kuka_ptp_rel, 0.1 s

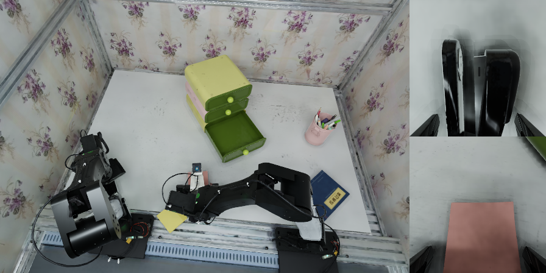R joints 84 119 66 -23 43 69, 158 71 13, 71 11 -70, 15 -99 0, 96. L joints 29 60 23 -37 -5 -15, 153 404 21, 20 20 -96, 70 -71 -1, 81. Camera -196 28 875, 56 3 -83, 9 -100 2

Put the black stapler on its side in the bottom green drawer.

R: GRIP(96.2)
L: PTP_REL {A1 -0.32, A2 0.09, A3 0.07, A4 0.05, A5 -0.20, A6 0.01}
L: GRIP(39.8)
